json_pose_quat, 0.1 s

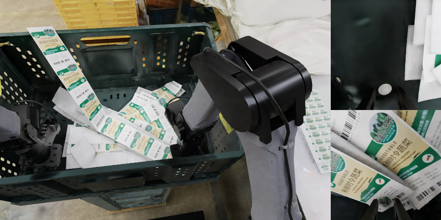R 214 -153 -137, -17 -6 -98, 7 -100 5, 25. L 288 268 -174, -2 -1 -100, -20 -98 1, 33. Camera 73 -9 588, 41 -13 -90, -15 -99 7
{"right": {"position": [0.214, -0.153, -0.137], "rotation": [0.027, 0.995, 0.034, -0.086], "gripper": 0.025}, "left": {"position": [0.288, 0.268, -0.174], "rotation": [0.004, 0.995, -0.102, -0.010], "gripper": 0.033}}

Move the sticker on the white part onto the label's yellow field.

{"right": {"position": [0.215, -0.152, -0.143], "rotation": [0.029, 0.995, 0.034, -0.092], "gripper": 0.020}, "left": {"position": [0.288, 0.268, -0.181], "rotation": [0.003, 0.995, -0.102, -0.018], "gripper": 0.028}}
